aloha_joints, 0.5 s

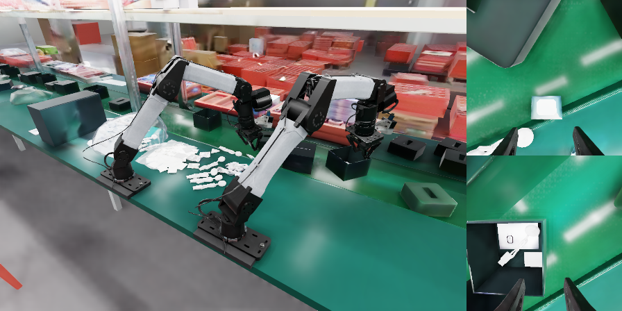R joints -25 135 127 -67 -1 13, 472 -446 101, 24 -9 -97, -61 -79 -8, 42. L joints -37 130 109 -58 -2 -11, 393 -55 52, 17 -8 -98, -43 -90 0, 58. Camera -393 -500 545, 71 48 -52, 55 -83 -1
[-0.640, 2.274, 1.895, -1.007, -0.033, -0.191, 0.61, -0.429, 2.352, 2.208, -1.168, -0.015, 0.228, 0.45]

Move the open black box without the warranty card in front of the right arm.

[-0.635, 2.406, 2.022, -1.057, -0.022, -0.188, 0.57, -0.425, 2.387, 2.144, -1.075, -0.015, 0.233, 0.45]
